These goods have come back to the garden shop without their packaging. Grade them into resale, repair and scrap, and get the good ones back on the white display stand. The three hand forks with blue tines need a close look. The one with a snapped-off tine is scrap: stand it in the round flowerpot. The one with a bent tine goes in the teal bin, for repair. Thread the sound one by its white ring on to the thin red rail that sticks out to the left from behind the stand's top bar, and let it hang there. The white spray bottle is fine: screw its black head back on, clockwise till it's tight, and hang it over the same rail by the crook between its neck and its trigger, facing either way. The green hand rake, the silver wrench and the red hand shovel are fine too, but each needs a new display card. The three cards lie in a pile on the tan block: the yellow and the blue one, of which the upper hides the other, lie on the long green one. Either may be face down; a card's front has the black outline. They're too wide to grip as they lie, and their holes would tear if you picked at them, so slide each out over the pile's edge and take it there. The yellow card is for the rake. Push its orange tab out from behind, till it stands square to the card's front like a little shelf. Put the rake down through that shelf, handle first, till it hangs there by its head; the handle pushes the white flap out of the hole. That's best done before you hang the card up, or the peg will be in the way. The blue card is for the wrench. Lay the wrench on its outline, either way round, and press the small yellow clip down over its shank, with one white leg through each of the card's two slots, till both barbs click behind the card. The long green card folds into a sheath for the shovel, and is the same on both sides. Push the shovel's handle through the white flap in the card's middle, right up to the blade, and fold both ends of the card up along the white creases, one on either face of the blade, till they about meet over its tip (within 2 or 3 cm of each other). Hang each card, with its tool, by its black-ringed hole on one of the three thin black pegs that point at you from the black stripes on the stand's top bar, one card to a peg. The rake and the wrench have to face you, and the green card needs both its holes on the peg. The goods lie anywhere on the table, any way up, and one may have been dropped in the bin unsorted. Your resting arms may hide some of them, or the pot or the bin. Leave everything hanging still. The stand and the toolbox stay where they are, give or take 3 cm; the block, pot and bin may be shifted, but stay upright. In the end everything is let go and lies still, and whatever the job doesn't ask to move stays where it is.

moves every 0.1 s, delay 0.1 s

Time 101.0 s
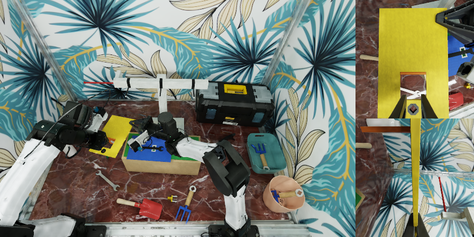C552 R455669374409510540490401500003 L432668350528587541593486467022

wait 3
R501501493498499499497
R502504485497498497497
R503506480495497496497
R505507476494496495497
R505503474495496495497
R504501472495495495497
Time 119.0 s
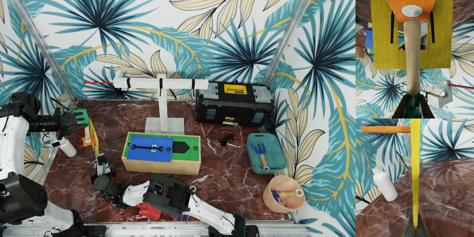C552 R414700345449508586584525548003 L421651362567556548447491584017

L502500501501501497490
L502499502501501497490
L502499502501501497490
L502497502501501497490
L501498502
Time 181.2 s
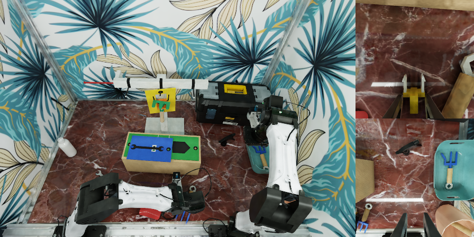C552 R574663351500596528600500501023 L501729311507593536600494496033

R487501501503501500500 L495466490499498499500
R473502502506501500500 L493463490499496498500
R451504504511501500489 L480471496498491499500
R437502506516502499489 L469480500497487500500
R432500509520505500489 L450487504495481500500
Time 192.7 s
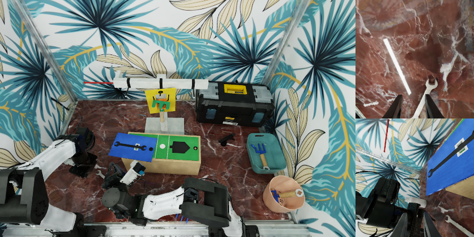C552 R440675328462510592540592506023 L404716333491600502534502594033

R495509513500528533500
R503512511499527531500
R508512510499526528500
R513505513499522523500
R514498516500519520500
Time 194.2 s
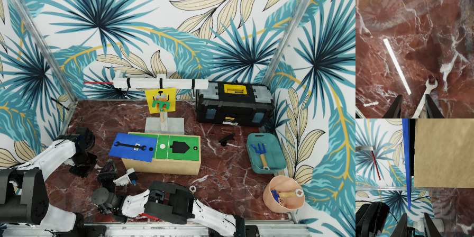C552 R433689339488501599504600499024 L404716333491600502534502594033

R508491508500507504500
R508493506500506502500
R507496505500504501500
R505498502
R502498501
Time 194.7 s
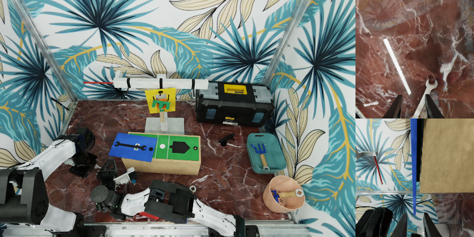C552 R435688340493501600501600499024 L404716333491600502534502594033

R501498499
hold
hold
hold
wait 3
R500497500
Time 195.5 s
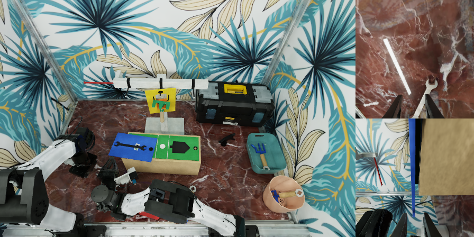C552 R435688340494501600501600499024 L404716333491600502534502594033

R500497500
R500497500
R499497506
R499496510
R499496513
R498496512
R497496511
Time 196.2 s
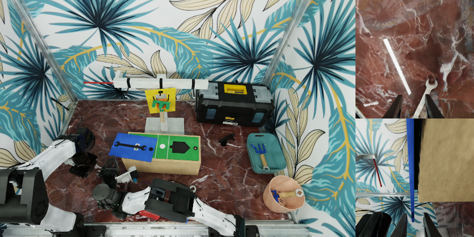C552 R436688342495501600502600499024 L404716333491600502534502594033

R495496509
R494496510
R494496511
R494497510
R495498507
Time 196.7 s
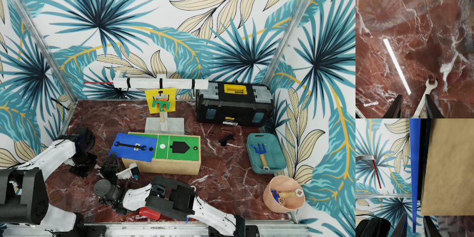C552 R436688346495501600502600499024 L404716333491600502534502594033

R494499504
R494500502
R495499502
R495500502
R496501502
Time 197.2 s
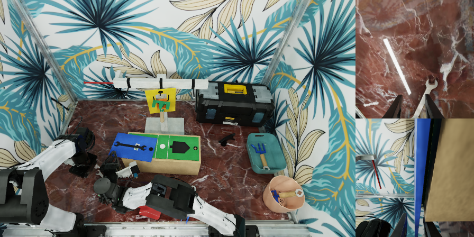C552 R436687347494501600502600499024 L404716333491600502534502594033

R497502502
R499504501
R500505501
R500505500
R500505500
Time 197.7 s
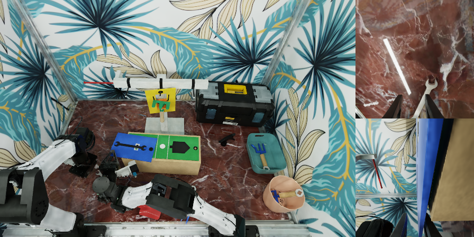C552 R435686347494501600500600499024 L404716333491600502534502594033

R500504500
R500504500
R500504500
R500504500
R500502500
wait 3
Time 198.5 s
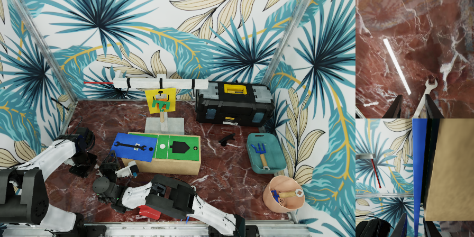C552 R435687347494501600501600499024 L404716333491600502534502594033

R500499500500501500476
R500499500500501500476
R500499500500501500491
hold
hold
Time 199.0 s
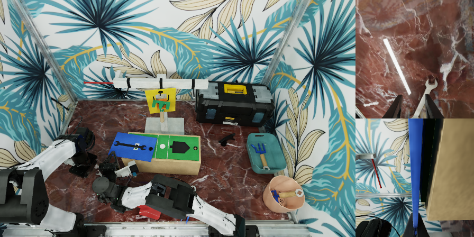C552 R435687347494501600500600499003 L404716333491600502534502594033

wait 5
R501490497
R501480495500499499497
R499475487500495493497
R499470481499492489497
R500467468499484481497
R498468458498476475497
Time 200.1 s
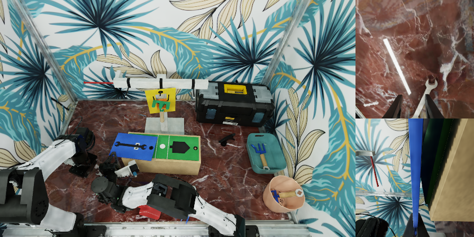C552 R435686346492503600510599498003 L404716333491600502534502594033

R500473459497470473497
R501478465496467473497
R503484476495470479497
R503490482495474483497
R503494487495478488497
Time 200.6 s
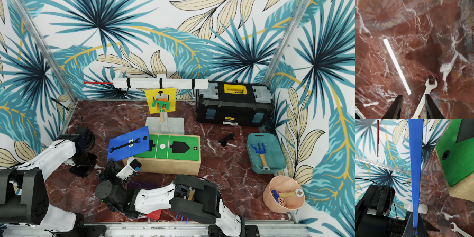C552 R437677334463515592540592501003 L404716333491600502534502594033

R504497489496480490497
R507495493496482493497
R508491493496483495497
R509487493495483497497
R509486492495483497497
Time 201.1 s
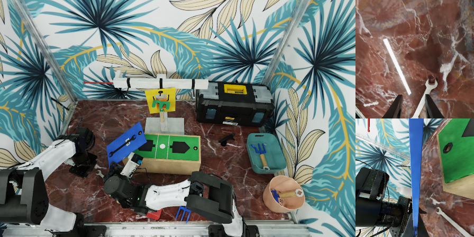C552 R439679332448527581551586505003 L404716333491600502534502594033

R507487493497487499497
R505489493498491500497
R502492493499495501497
R503492494500497502497
R504489496500498503497
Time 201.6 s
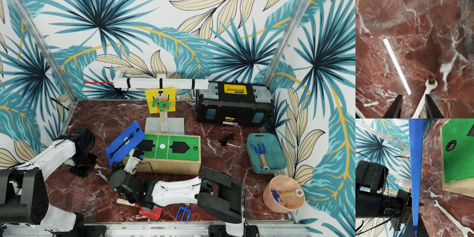C552 R441678332440533573554584506003 L404716333491600502534502594033

R504488496501498503497
R503487497501499503497
R501488498501499503497
R500492500
R500497500
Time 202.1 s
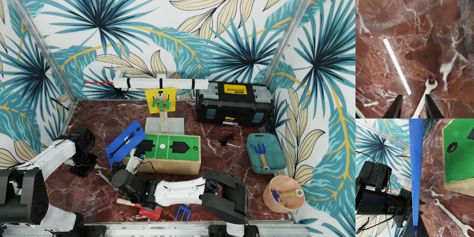C552 R442675331439532572553585507003 L404716333491600502534502594033

hold
R502499499499496500497
R505498499497492499497
R508497498496489498497
R510497499495488497497
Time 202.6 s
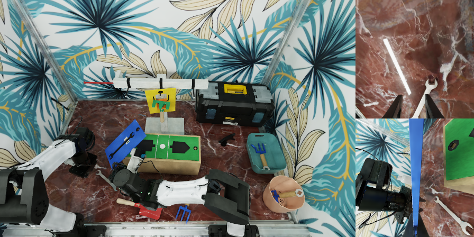C552 R443675331435533569552585509003 L404716333491600502534502594033

R510501497494487496497
R509506494494486494497
R509508493493485494497
R509509492493485494497
R509507492493485495497
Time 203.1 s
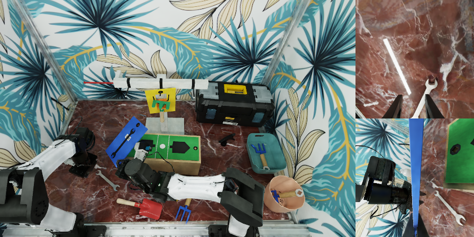C552 R448672331427537557551585511003 L404716333491600502534502594033

R509507491493486495497
R510506490493486495497
R510506490494486495497
R511506490494485496497 L510499500499505493500
R511506491494485496497 L520499500497511487500
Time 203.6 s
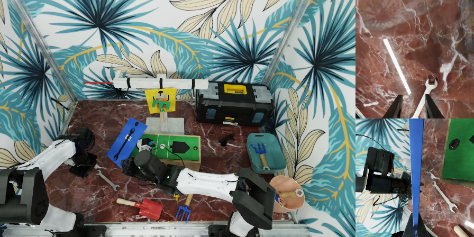C552 R452670331420542543552585514003 L405716333491600502535501594033

R511506490493485496497 L533498499495517478500
R511505489493485497497 L542498497492522472500
R510504488493486497497 L540500495491521474500
R510503488494486497497 L534500492491518477500
R510504489494486498497 L523500492494512485500
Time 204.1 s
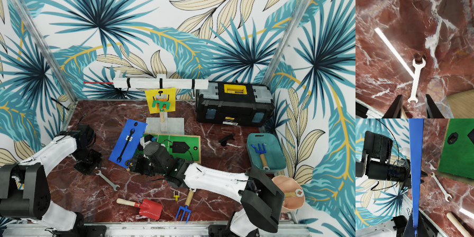C552 R457670330415545528551585516003 L416715334514599498552494585033

R511503489494486498497 L514499492495507490500
R511502490494486499497 L508500493496504494500
R510501488494486499497 L505501494496503496500
R510501488494486499497 L504501495496502497500
R510500488494486499497 L503501495497501498500
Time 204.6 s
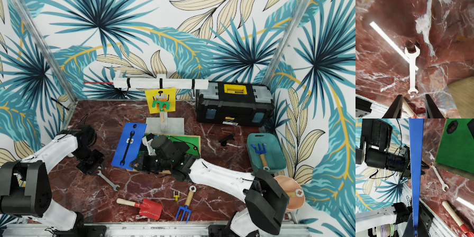C552 R461670329413547513549585518003 L419714333523597494558491581033

R510499488494486500497 L502501496497500499500
R509497489494486501497 L501501497
R509495489494486502497 L501501498
R508494489494486503497
R508493489494486504497
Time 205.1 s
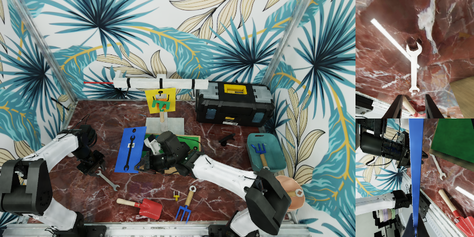C552 R466672327412548497546587519003 L420714332524597491558493581033

R508493489493486504497
R508493488493486504497
R508494488493486504497
R508495489492486505497
R508496489491486505497
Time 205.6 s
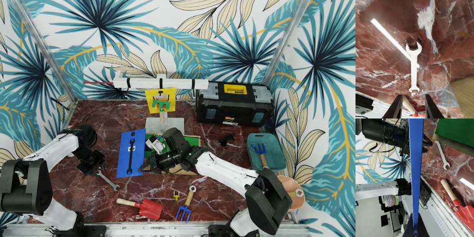C552 R470671324411543483540590519003 L420714332524597491558493581033

R509497490491486506497
R508498490490487506497
R509498490489487506497
R510497489488487507497
R512496489487487508497
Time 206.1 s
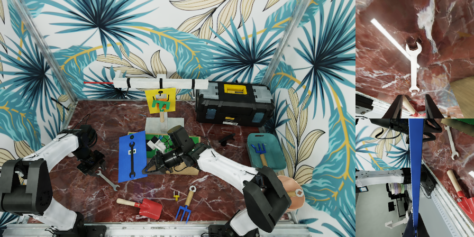C552 R474670322411534469530594517003 L420714332524597491558493581033

R514495490486487510497
R514494490486488510497
R514495490486488510497
R509497491488491507497
R506500493490493504497
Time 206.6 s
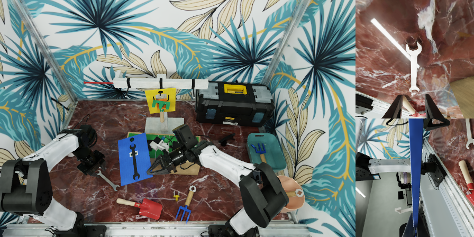C552 R479668321412521456518598511003 L420714332524597491558493581033

R503501495492495502497
R502502496492497500497
R501503498493498500497
R501503499493498499497
R501503499494498499497
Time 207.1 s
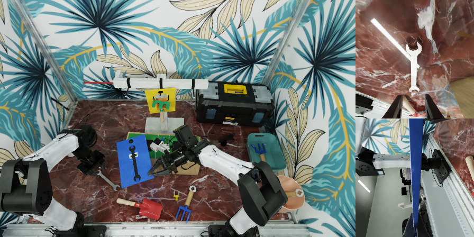C552 R480667320414516452514599509003 L420714332524597491558493581033

R501503500495499499497
hold
R499496501
R499497501
R499497501
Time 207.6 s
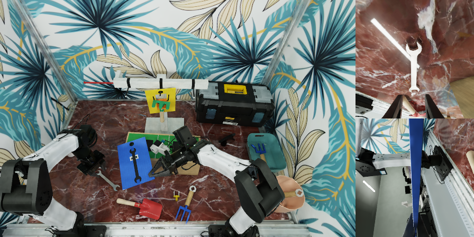C552 R480669320414514450515599503003 L420714332524597491558493581033

R499497501
R499497501
R499498501
hold
hold
hold
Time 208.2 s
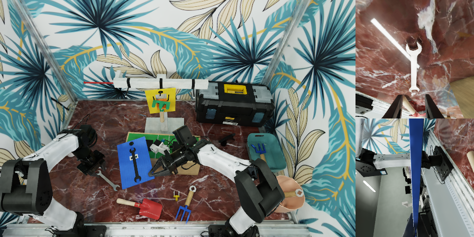C552 R480668320414514450515599503003 L420714332524597491558493581033

hold
L502511498
L504520496499500499500
L504521495
L504524493497500500500
